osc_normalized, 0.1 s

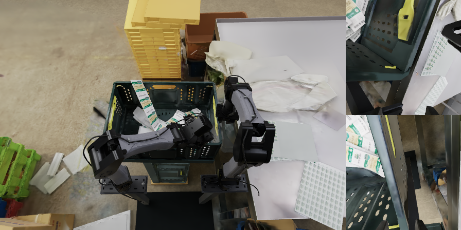R 270 -242 159, -2 1 -100, -21 -98 0, 29. L 171 -154 185, 25 -59 -77, 33 -69 64, 45. Camera -158 1 1008, 48 0 -88, -1 -100 -1

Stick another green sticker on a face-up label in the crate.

[-0.010, -0.097, -0.007, -0.001, 0.000, -0.042, 0.38, -0.002, -0.096, -0.008, -0.014, -0.012, -0.038, 0.02]
